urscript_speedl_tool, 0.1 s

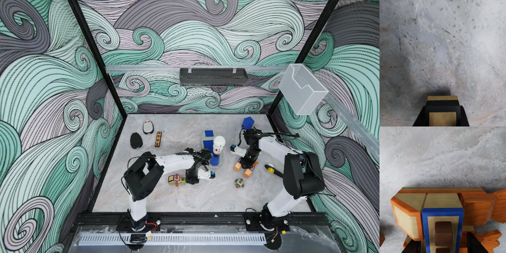R 331 823 427, 0 100 2, 64 -1 77, 48. L 20 841 337, 1 100 1, -1 1 -100, 31. Camera 869, 0 75 66, 100 0 0

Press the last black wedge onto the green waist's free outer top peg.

speedl(in_tool([0.000, 0.000, 0.000, 0.00, 0.00, 0.00]), a=5) # right
rq_move(132) # right
speedl(in_tool([0.000, 0.000, 0.000, 0.00, 0.00, 0.00]), a=5) # left
rq_move(255) # left
